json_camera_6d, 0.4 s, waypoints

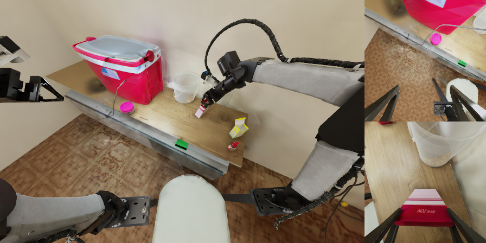R 137 -122 553, -40 23 89, 69 -56 45, 80. L -402 -66 289, -5 12 99, 100 -3 5, 93. Camera 511, 3 -58 -81
{"right": {"position": [0.137, -0.122, 0.553], "rotation": [-0.602, -0.796, -0.069, 0.691, -0.562, 0.454], "gripper": 0.080}, "left": {"position": [-0.402, -0.066, 0.289], "rotation": [-0.037, -0.992, 0.122, 0.998, -0.031, 0.052], "gripper": 0.093}}

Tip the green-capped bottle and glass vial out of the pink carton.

{"right": {"position": [0.159, -0.136, 0.545], "rotation": [-0.349, -0.929, 0.121, 0.915, -0.310, 0.259], "gripper": 0.078}, "left": {"position": [-0.401, -0.066, 0.289], "rotation": [-0.037, -0.992, 0.122, 0.998, -0.031, 0.051], "gripper": 0.093}}
